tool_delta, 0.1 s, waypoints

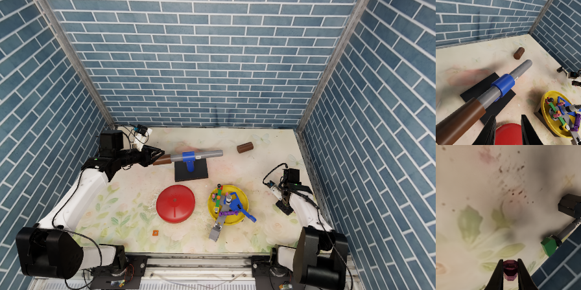R 332 843 337, 30 94 19, 71 -35 61, 15. L -226 639 473, 70 46 54, 71 -38 -59, 27. Camera 899, 1 78 63, 100 -2 0

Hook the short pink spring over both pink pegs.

R555514503488523534485 L494545517478476473501
